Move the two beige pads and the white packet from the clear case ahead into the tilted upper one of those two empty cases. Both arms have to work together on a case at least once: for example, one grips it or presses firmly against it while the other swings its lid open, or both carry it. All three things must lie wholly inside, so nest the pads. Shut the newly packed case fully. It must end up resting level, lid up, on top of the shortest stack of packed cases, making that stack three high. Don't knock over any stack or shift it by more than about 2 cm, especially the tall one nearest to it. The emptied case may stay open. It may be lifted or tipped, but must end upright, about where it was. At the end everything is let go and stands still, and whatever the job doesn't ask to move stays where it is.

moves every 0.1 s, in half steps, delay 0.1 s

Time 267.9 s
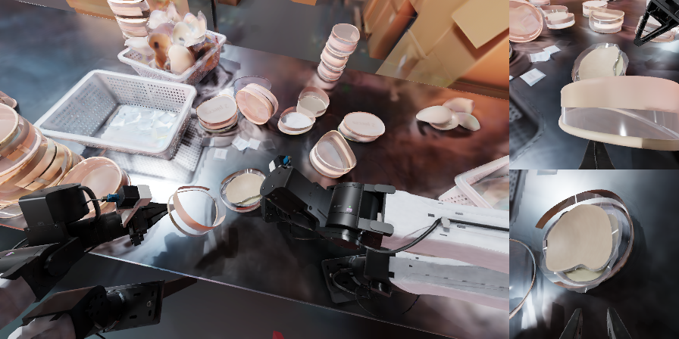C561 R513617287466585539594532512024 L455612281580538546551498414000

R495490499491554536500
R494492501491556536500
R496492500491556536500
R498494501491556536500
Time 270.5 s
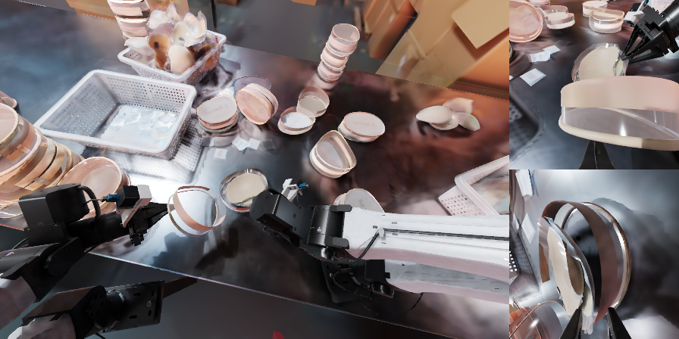C561 R508626290464576554559564450024 L455612281580538546551498414000

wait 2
R500502500506500506495
R498502504514498512495
R498500504514498512490
R492490507511500510490
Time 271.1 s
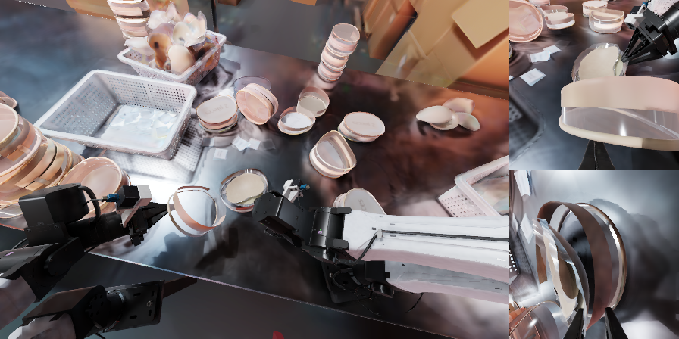C561 R508628290462574556558566452018 L455612281580538546551498414000

R498492504507500503492
R501496502505502501494
R503496501504502500495
R505500501502502499495
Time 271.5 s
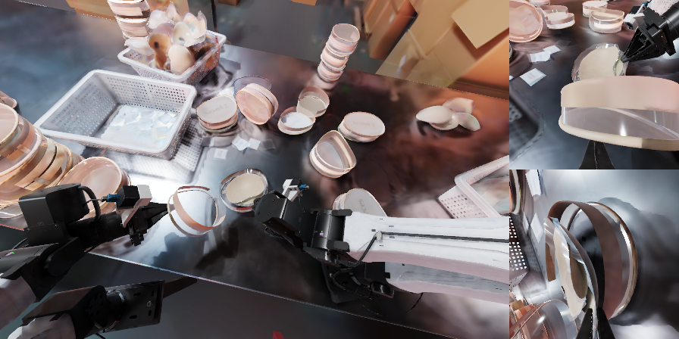C561 R507627290459571558555569454005 L455612281580538546551498414000

R505500501502502499495
R504500500
R504500500502502499505
R504500500
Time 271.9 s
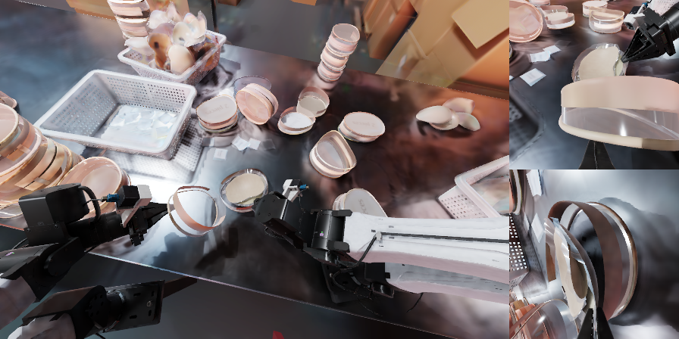C561 R507627290459570558555570455004 L455612281580538546551498414000

R505500501
R505500501
R504500500
hold
